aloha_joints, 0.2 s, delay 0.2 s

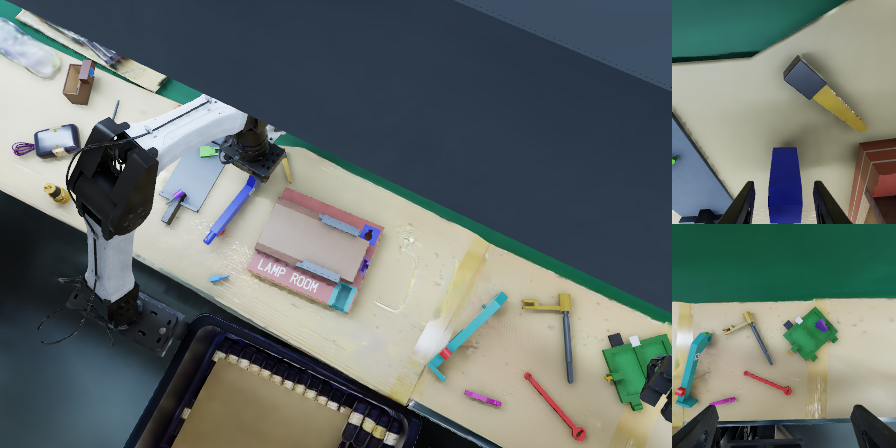R joints -14 76 97 -85 -5 -12, 269 -435 302, 45 -1 -89, -1 -100 1, 95. L joints -15 118 89 -69 1 -9, 341 291 43, -14 2 -99, -11 -99 0, 45. Camera 64 -26 1053, 24 12 -96, 45 -89 0
[-0.263, 2.058, 1.548, -1.200, 0.024, -0.154, 0.47, -0.238, 1.333, 1.698, -1.478, -0.088, -0.208, 1.00]

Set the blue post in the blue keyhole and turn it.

[-0.261, 2.072, 1.498, -1.111, 0.025, -0.152, 0.47, -0.238, 1.333, 1.698, -1.478, -0.088, -0.208, 1.00]
